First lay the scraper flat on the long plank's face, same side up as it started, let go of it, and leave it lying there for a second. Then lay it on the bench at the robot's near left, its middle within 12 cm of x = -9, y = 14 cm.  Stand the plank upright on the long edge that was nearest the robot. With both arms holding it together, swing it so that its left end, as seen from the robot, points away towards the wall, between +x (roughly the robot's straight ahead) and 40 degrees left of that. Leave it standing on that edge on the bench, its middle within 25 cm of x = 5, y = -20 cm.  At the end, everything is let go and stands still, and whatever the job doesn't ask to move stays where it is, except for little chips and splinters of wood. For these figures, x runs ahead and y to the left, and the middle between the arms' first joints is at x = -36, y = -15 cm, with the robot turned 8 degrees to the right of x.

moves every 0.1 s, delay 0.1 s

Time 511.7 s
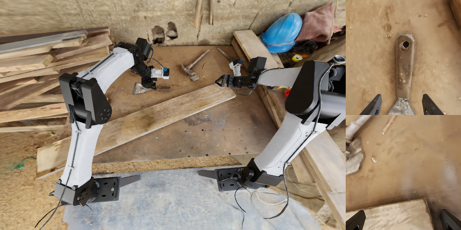C564 R577640371459572557591535521095 L477636361533593516500517401054

L504525504501503500500
L503522502
L503518501501502500500
L503511501
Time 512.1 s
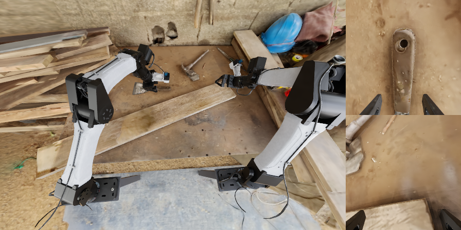C564 R577640371459572557591535521095 L477643362533593516498517402054

L503506501
L502504501501502500495
L502504499500501500495
L502504499500501500490
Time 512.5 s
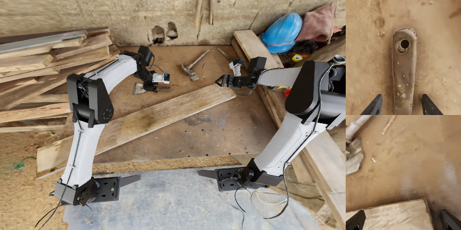C564 R577640371459572557591535521095 L477644362534593517498519402051

L502504498499501500490
L501503498499501500490
L501503498499501500490
L501502499499500500490
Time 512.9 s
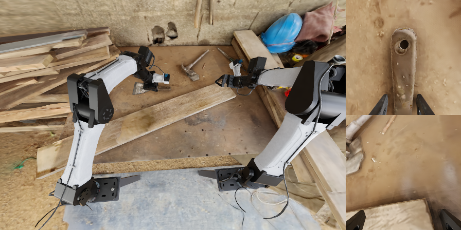C564 R577640371459572557591535521095 L477644362534593517497519402037

L501502499500500500490
L500501500500500500490
L499501500500500501490
L499501500500500501490
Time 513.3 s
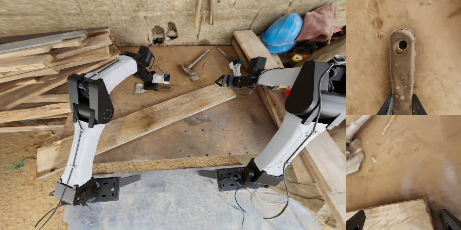C564 R577640371459572557591535521095 L478645362534592516497519402026

L499501500500500501495
L499501500500500501495
L499501500500500501495
L499501500500500501505
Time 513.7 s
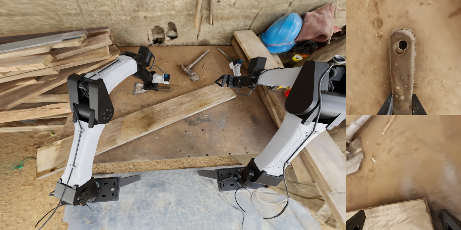C564 R577640371459572557591535521095 L478645362534593516497518402026

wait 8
L499493500
L499485500
L499470499500498500500
L500456498
L500450489502495498500
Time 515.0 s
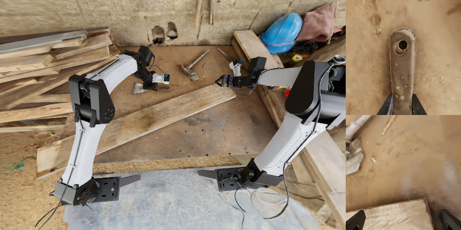C564 R577640371459572557591535521095 L476643361532594515497516401026

L500451481502493497500
L498460461502488497500
L501456454506485496500
L503455448511481495500
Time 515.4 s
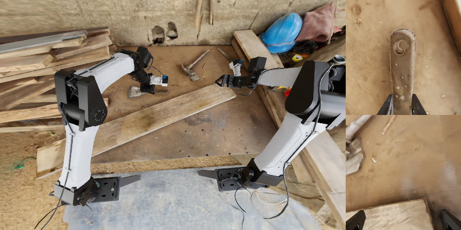C564 R577640371459572557591535521095 L473641349527596509503508400026

L505456451514479494500
L504461453515476493500
L502467454514475493500
L502475462513477493500
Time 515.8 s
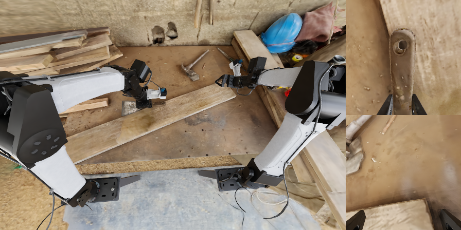C564 R577640371459572557591535521095 L470637325522596514519510402026

L502481468512479493500
L504491484511484493500
L504499493510487493500
L506499503509491493500
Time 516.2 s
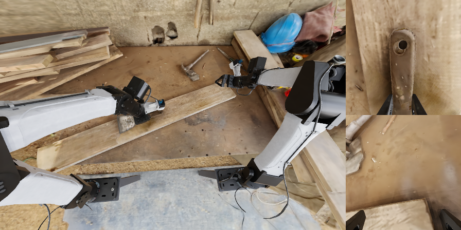C564 R577640371459572557591535521095 L469638311519596521534514407026

L506499505508494494500
L506498504506496495500
L505498503505498496500
L505498502504498496529
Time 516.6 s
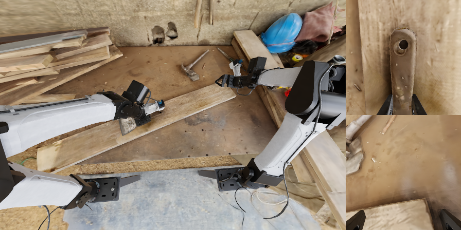C564 R577640371459572557591535521095 L469639311520594527539517409026

L504498501503498496529
L504499498501499497517
L503502492499500497500
L503502493499500497500
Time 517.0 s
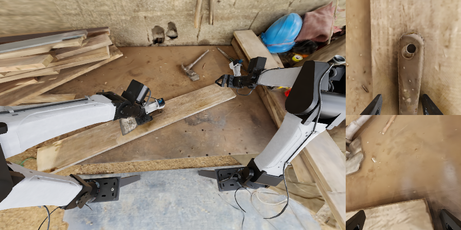C564 R577640371459572557591535521095 L469638314520593531540521411053

L503502493499500497500
L503502493
L503502493
L503499492496500498500
L502497491494500499500
L502490490489499500500
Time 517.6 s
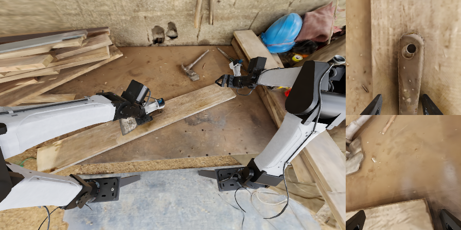C564 R577640371459572557591535521095 L469638314520593532540522411053

L503482490484499501500
L502476490482498502500
L502470491482498502500
L500475488484498501500
